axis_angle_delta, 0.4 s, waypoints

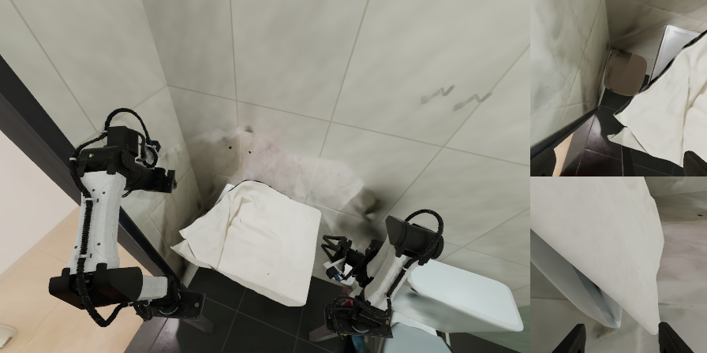R 246 -222 35, 55 82 -18, 19 8 98, 53. L 276 356 299, 45 -1 -89, 1 -100 1, 94. Camera -122 4 850, 64 3 -77, 8 -100 2

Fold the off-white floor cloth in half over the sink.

right position: 0.8 3.1 -0.2; rotation: -0.13 -0.40 0.91 9.4; gripper: 4.4
left position: 0.4 -0.2 1.8; rotation: -0.22 -0.98 -0.02 3.4
